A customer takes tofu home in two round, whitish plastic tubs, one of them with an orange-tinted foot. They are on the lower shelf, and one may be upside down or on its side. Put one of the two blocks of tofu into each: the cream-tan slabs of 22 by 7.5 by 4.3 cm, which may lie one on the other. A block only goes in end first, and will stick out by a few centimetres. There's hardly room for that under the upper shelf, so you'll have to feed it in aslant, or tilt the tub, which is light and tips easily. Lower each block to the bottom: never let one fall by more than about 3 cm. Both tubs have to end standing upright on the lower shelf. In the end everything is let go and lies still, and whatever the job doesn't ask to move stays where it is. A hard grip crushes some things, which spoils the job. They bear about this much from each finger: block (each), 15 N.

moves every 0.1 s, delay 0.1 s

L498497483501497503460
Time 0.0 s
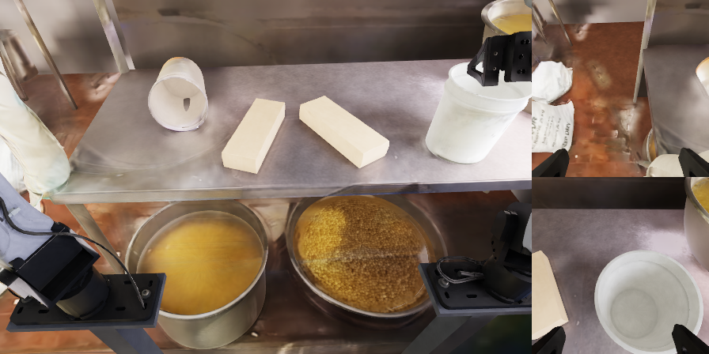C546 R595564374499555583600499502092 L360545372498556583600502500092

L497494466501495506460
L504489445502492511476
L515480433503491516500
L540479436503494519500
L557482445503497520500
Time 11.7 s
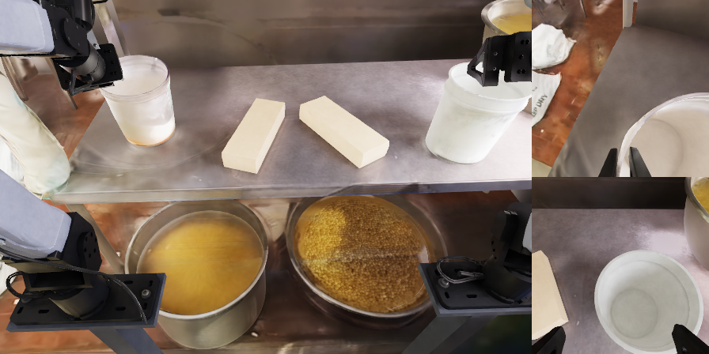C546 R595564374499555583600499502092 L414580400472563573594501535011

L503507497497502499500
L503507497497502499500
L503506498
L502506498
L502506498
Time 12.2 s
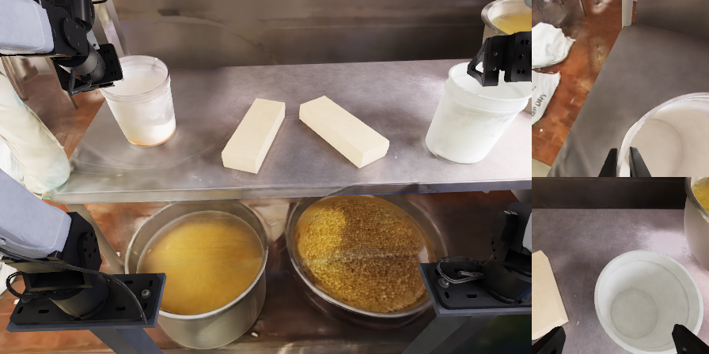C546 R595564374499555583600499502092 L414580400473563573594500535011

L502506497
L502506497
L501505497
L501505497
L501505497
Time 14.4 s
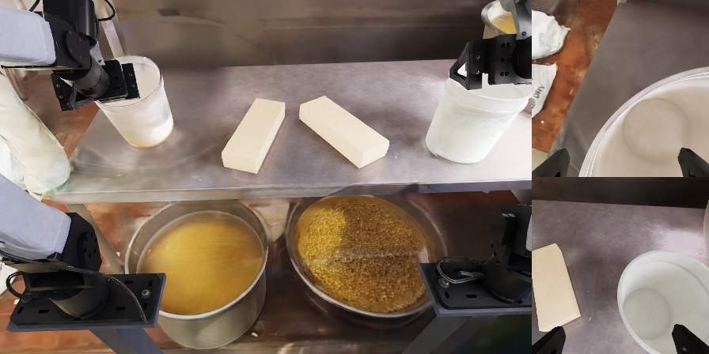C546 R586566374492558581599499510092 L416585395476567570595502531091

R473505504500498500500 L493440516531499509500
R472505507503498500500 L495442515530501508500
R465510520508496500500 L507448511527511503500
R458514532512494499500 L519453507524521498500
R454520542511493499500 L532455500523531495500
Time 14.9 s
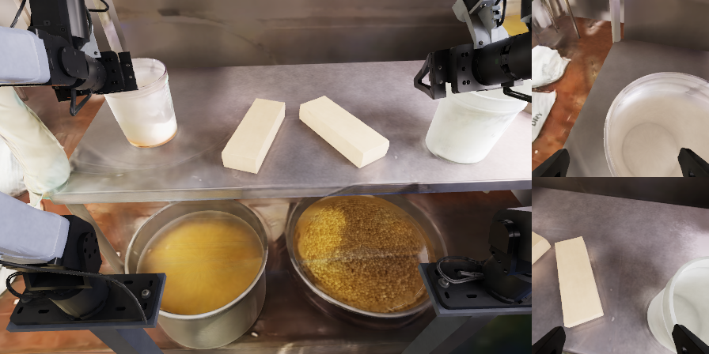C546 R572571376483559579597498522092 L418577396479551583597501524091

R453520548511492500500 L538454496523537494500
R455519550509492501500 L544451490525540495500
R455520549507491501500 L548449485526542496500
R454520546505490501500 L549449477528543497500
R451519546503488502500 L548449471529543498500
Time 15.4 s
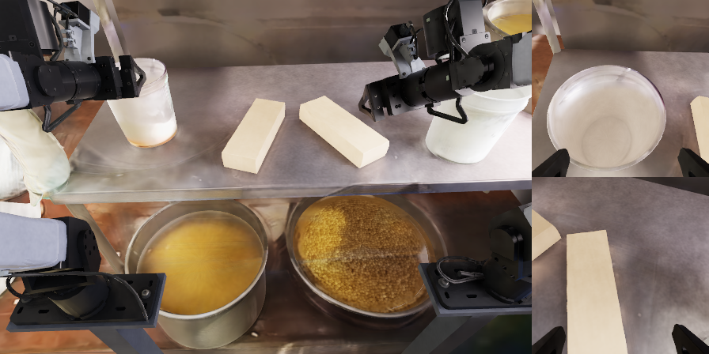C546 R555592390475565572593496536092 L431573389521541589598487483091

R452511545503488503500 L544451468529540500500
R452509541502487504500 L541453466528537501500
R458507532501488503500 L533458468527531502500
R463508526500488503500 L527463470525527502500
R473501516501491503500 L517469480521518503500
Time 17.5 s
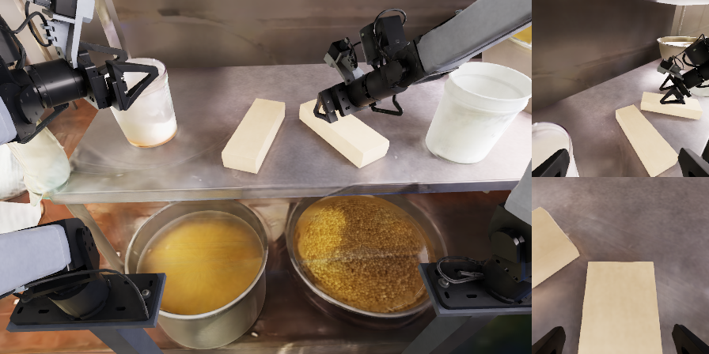C546 R536604407462568562585501552092 L448558373569511572572501431091

R489524517
R487523519
R488515518
R491508516503501501500
R495502511503501501500
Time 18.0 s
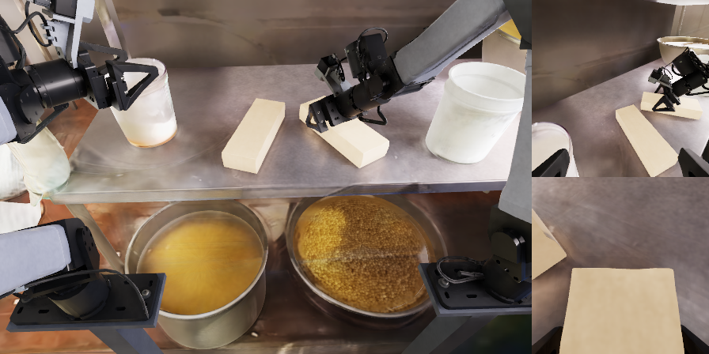C546 R532614413462570560585501553092 L448558373569511572572501431091

R497500506
R499500502
hold
hold
R500501501500502500495
R500501501500502500495
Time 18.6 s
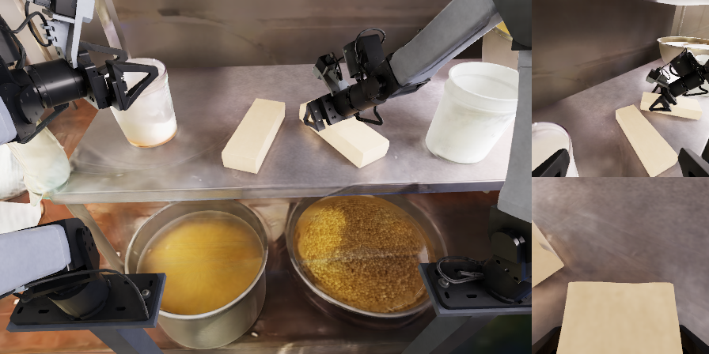C546 R531614415461568562585500553091 L448558373569511572572500431091

R500501500500501500494
R501502499499501500494
R501502499499501500494
R501503499499501500494
R500503498499501500494
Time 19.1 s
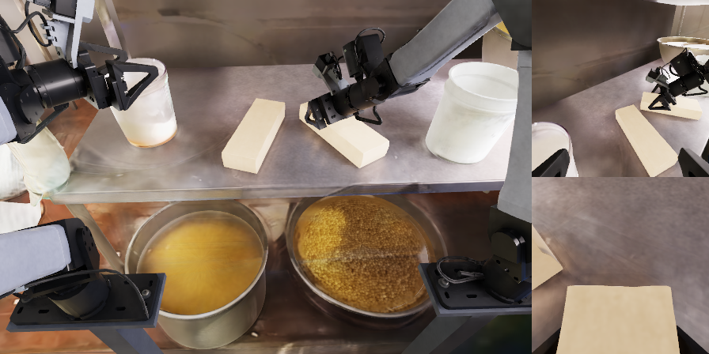C546 R531614415462568563585499552081 L448558373569511572572500431091

R500503498498500500494
R500503497498500500494
R500503498498500500494
R501504498498501501494
R501504498498501501495
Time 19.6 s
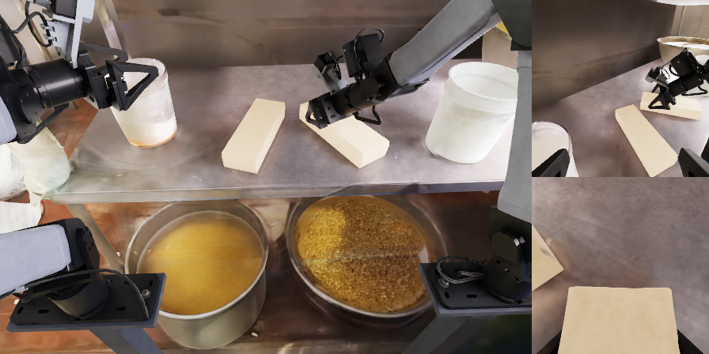C546 R531614415462567563585499553076 L448558373569511572572500431091

R501503498498501501495
R502495497501501503507
R502486496504501505500
R503473495510501508500
R504461493515501512500
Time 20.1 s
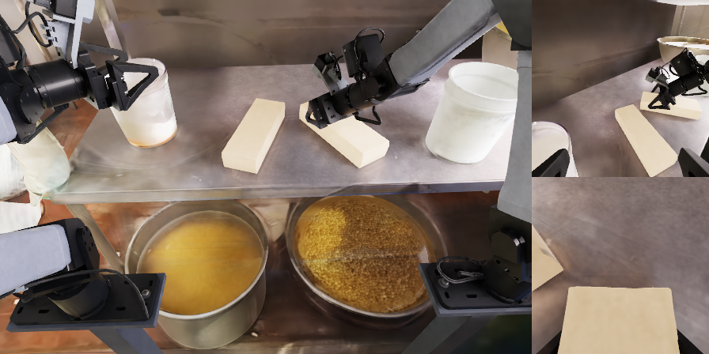C546 R531614415462566564585499552076 L448558373569511571572500431091

R506448491520500515500
R506436493524500517500
R506423495529500520500
R506412497533499521500
R509405495533499521500
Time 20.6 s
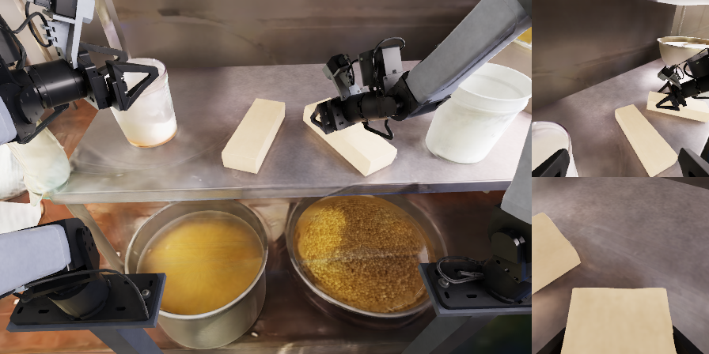C546 R533608408456555571585501552076 L448558373569511571572500431091

R512400494533500520500
R516396490530500517500
R517394487529500514500
R520396483526500511500
R521402479522499508500
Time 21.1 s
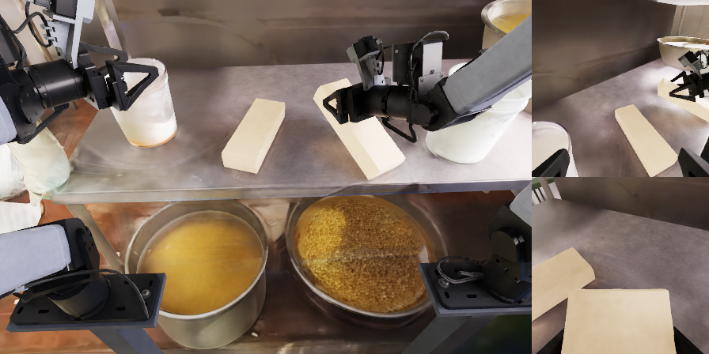C546 R538592400451537579586505551076 L448558373569511571572500431091

R519409480519499506500
R516416482517499504500
R511423487515499503500
R508423493515499503500
R505427500517499504500
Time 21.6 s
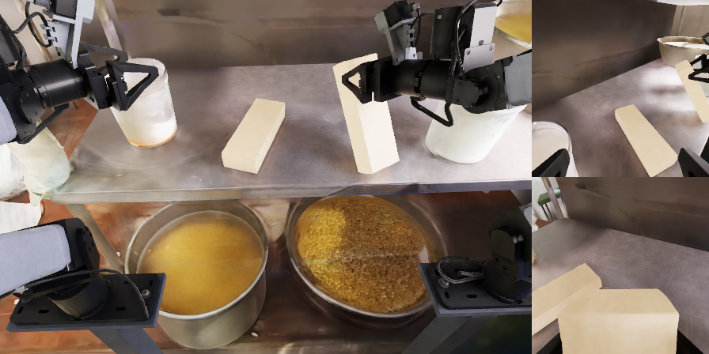C546 R544576392450534580586506551076 L448558373569511571572500431091

R504430503519499505500
R503432505522499506500
R503432505522499506500
R503432505523499506500
R502432505523499506500
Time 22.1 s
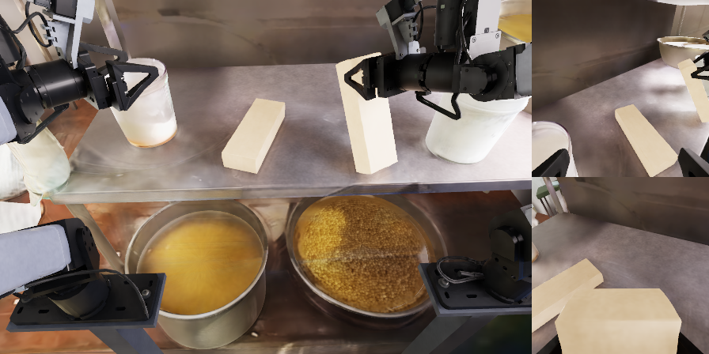C546 R544575391451538578586507551076 L448558373569511571572500431091

R501434506523499506500
R499439506521499505500
R499452505518499504500
R499467505514500503500
R500480504510500502500
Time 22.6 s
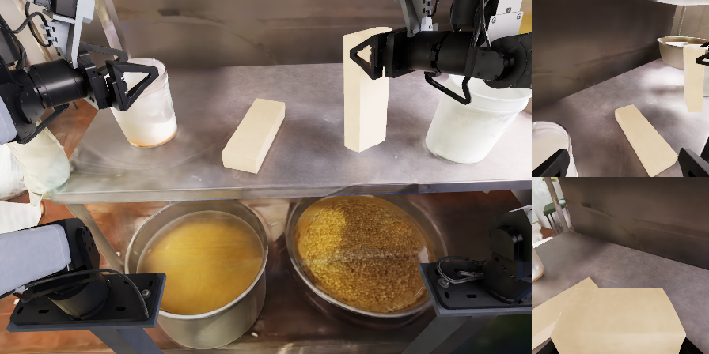C546 R545562391449527581585504552076 L448558373569511571572500431091

R500486504508500502500
R500488503506500502500
R500490503505501502500
R499494502504500502500
R500497501
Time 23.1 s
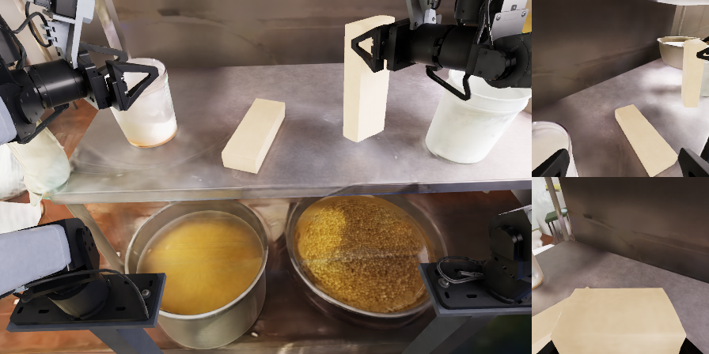C546 R545558392448521583585501553076 L448558373569511571572500431091

hold
R500503500
R500505500
R500505500
R500505500
R500505500
R500505500
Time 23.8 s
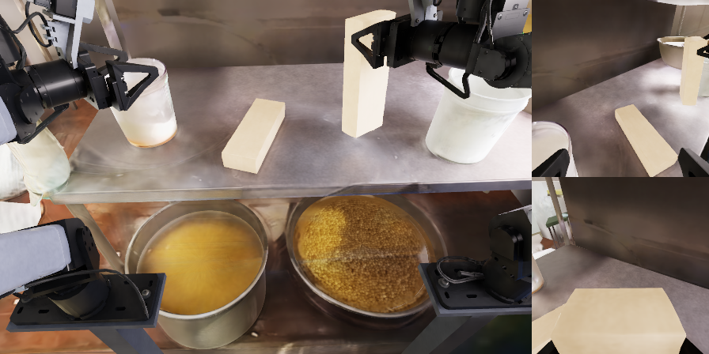C546 R545557392448519583585501553076 L448558373569511571572500431091

R500504500
R500502500
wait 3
R497500500503501494500
R494500500507501489500
R493500500512502483500
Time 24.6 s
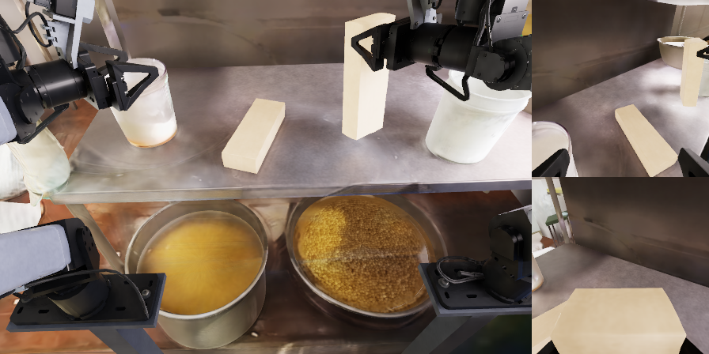C546 R545558392448519583585499553076 L448558373569511571572500431091

R490500500515502478500
R490499501517503475500
R491499502519504473500
R493498503520504472500
R494497503521505471500
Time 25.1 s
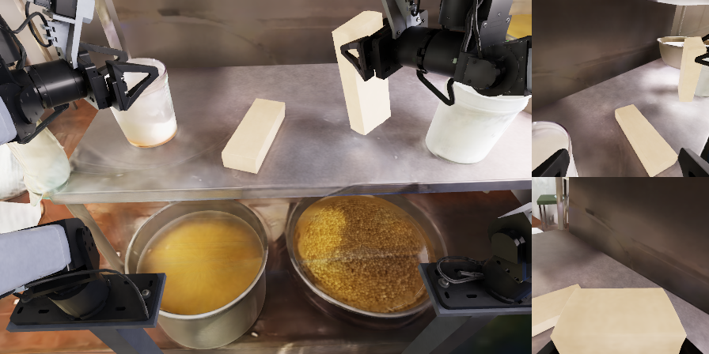C546 R539559391451519585580472553076 L448558373569511571572500431091

R494496503521505471500
R493494503522505470500
R494493503522505470500
R494493503522505469500
R495493502522505469500
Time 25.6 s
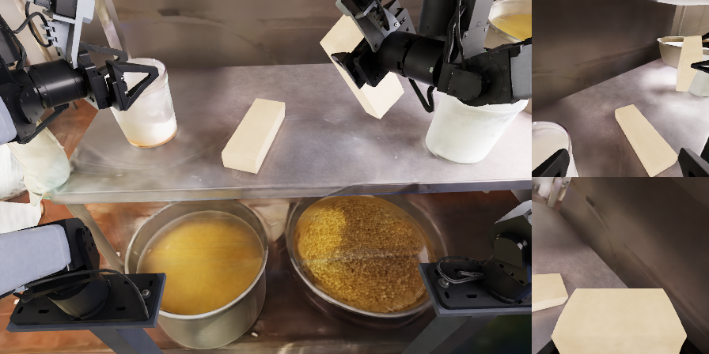C546 R535559390456515588566438544076 L448558373569511571572500431091

R495493501522506469500
R495493500521506469500
R495493500521506468500
R496492500521506468500
R496492500520506467500
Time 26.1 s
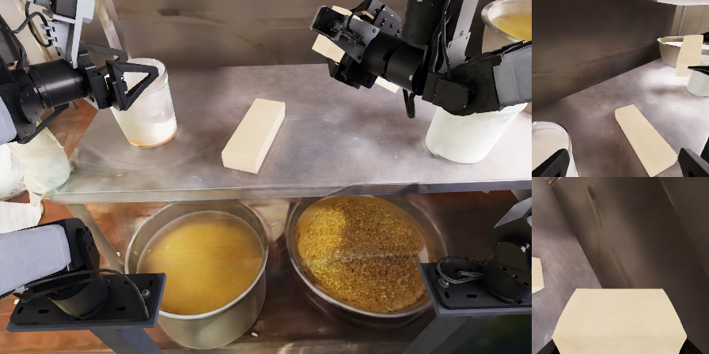C546 R531557390460510591542414528076 L448558373569511571572500431091

R497485494518507471500
R496478487515509476500
R513471484511511483500
R532464483509514488500
R553465486507518491500
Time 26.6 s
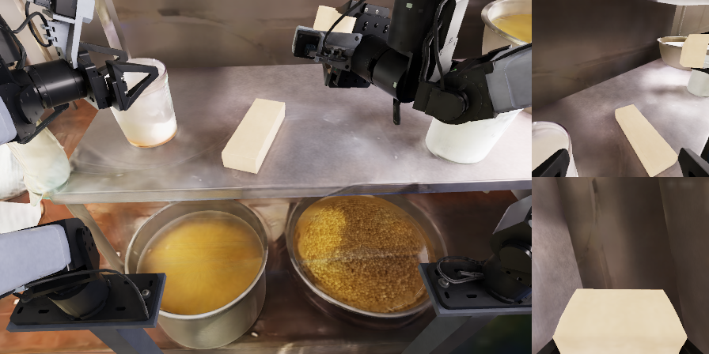C546 R528554386463505593521403514076 L448558373569511572572500431091

R564474488504520491500
R560498493500519489500
R553522498495518485500
R539540502492515483500
R528544503490511483500
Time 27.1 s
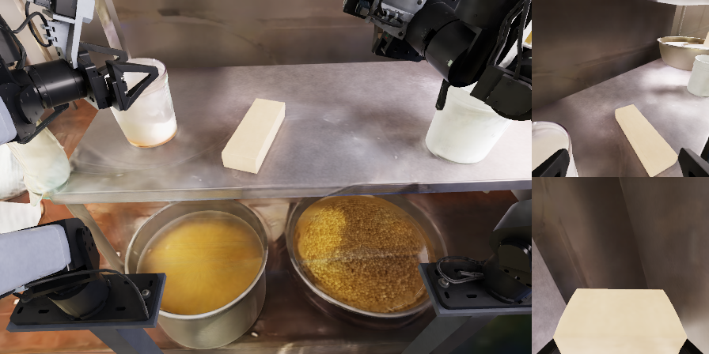C546 R548540381483493598529404498076 L448558373569511572572500431091

R517534501492507485500
R510521499494504487500
R506511498496503489500
R506509498497503489500
R505510499496502489500
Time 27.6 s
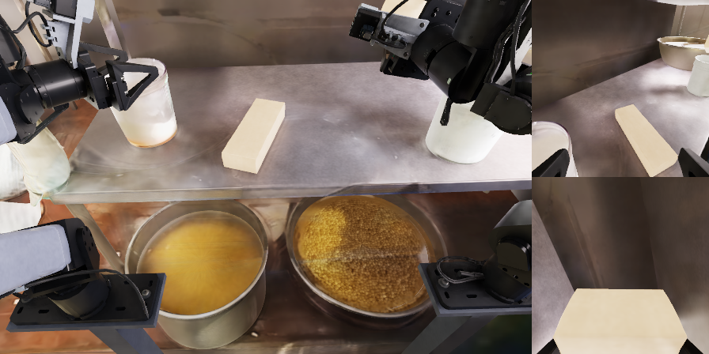C546 R552547382488498599525403501076 L448558373569511572572500431091

R505510498496502489500
R504510499496502490500
R503510500497502491500
R502509501497502493500
R501506500498501496500
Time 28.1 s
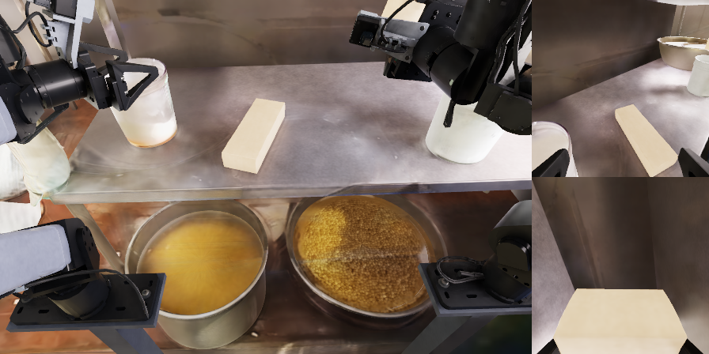C546 R553549381489500599518402502076 L448558373569511572572500431091

R501504500
hold
hold
hold
hold
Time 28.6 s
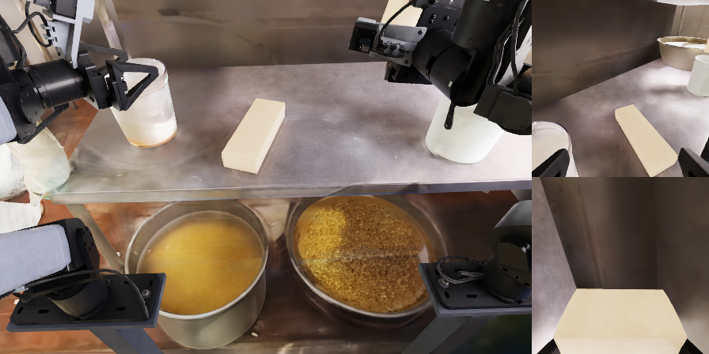C546 R553550381490503599515401504076 L448558373569511572572500431091

R510499502499500507500
R521500503498500513500
R530501503497500520500
R531503502497498524500
R522506502495494527500
R515507502495492528500
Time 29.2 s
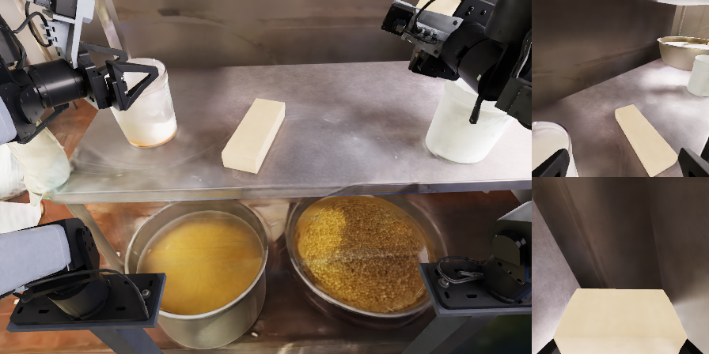C546 R567549382498501600531405502076 L448558373569511572572500431091

R507504502495490529500
R504499501496490530500
R505496501498490531500
R508492500499491532500
R511488500501492532500
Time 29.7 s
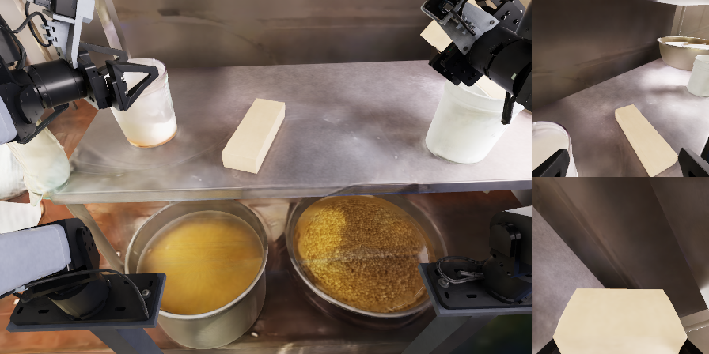C546 R577553384497508600558419509076 L448558373569511572572500431091

R512487499502492532500
R511490500502492532500
R509497502499492533500
R507505504496491535500
R509509506495491534500
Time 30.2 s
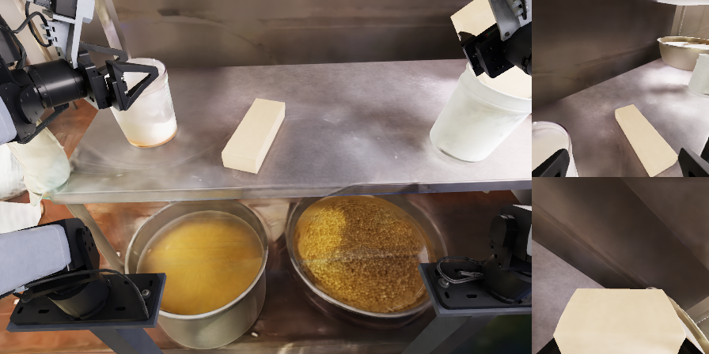C546 R587549383496502600579439505076 L448558373569511572572500431091

R514512508495492533500
R518510509496494532500
R519508509497494532500
R518503510500494531500
R515505509502493529500
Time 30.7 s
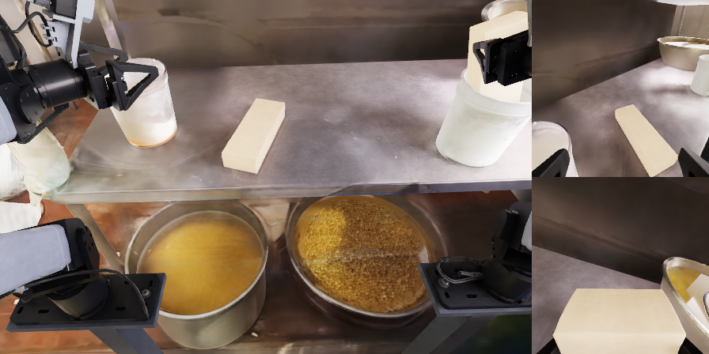C546 R599558385496513599596472508076 L448558373569511572572500431091

R511509508504493527500
R503512506506493522500
R498513504506493518500
R493508503507493512500
R492504503507493508500
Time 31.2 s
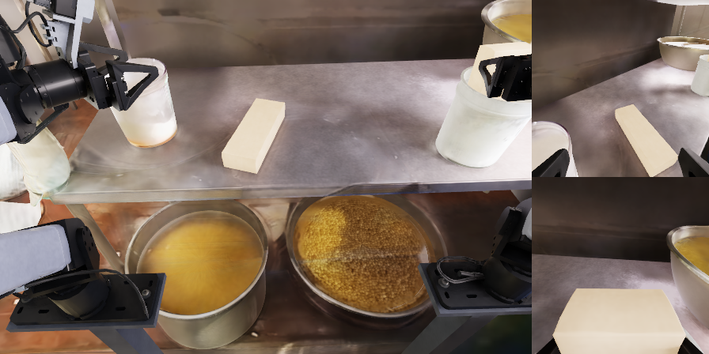C546 R606569387494515599600496507076 L448558373569511572572500431091

R491501502505494507500
R492501501503495507500
R493502501502495507500
R493502501501496507500
R494502501501496507500
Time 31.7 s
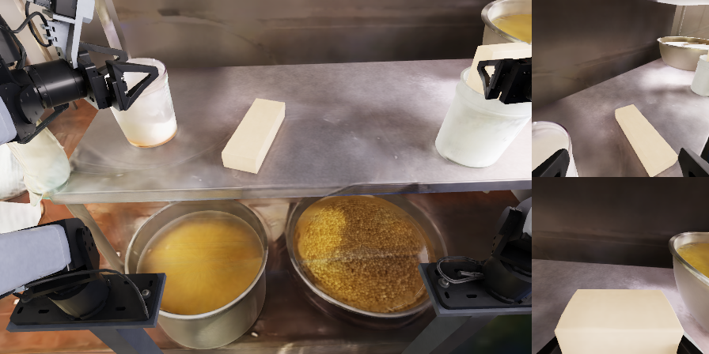C546 R606569387492510599600496509076 L448558373569511572572500431091

R494502500500496507500
R494502500500496507500
R495502500500497506500
R496502499499498505500
R498501500499499504500
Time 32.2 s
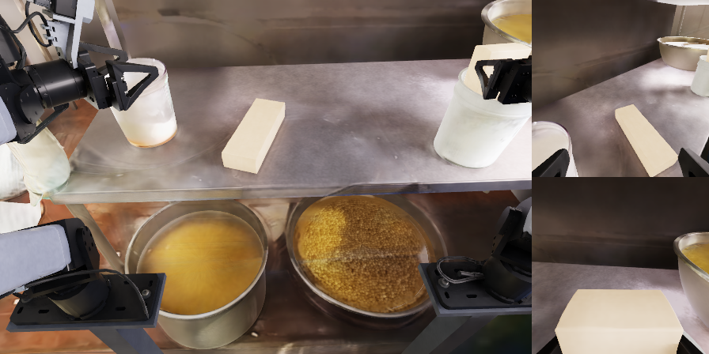C546 R605569388489508599599499511076 L448558373569511572572500431091

R499502500499499503500
R499502500
hold
R500502500
R500502500
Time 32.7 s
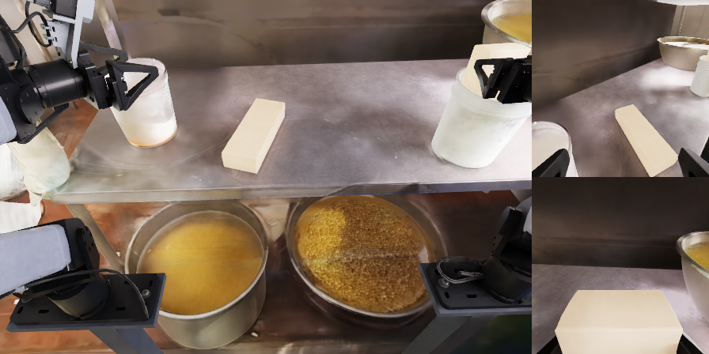C546 R604569388488508599599501512076 L448558373569511572572500431091

R500502500
R500502500
R500502500
R500502500
R501502499499500500517
R501503499499500500517
R502506499498501500510 L500501501
R503511498495502502500 L501501501499499501500
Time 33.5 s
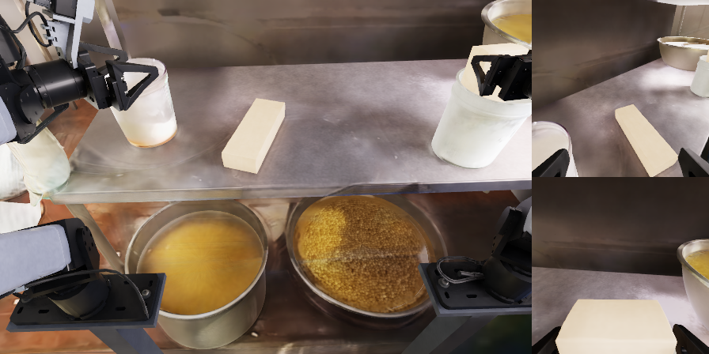C546 R603566388486504599599499514091 L448558373569511572572500431091

R504513492494502503500 L504505504498498501500
R505514486493502503500 L508508507497497502500
R506515478492502503500 L514514510495496503500
R504521472489501505500 L516519514493494503500
R502530469486501507500 L515523517491492504500
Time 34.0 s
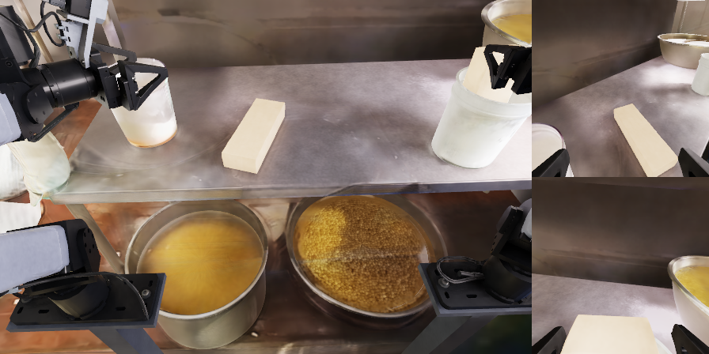C546 R605559383488496599599493512091 L452560374569514571572500431091

R500536468484500509500 L513525519491490504500
R489537473483494511500 L515528521490489505500
R478534477483489511500 L517529523490488505500
R459528482482481511500 L526535531488485507500
R447519484483476510500 L532537540487481509500
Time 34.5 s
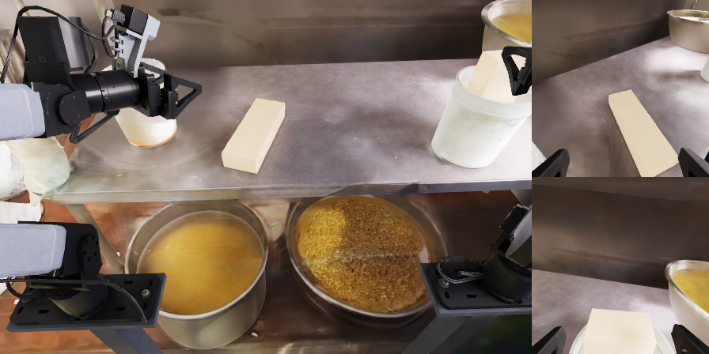C546 R603555372483497599598490516091 L463572380563530571576495435091

R444513489484473508500 L536535546488479510500
R443514493484471508500 L533532549490477510500
R451521498484472507500 L530530550492476509500
R459527502483473506500 L532530549492476509500
R472529505483476506500 L530529544492478508500
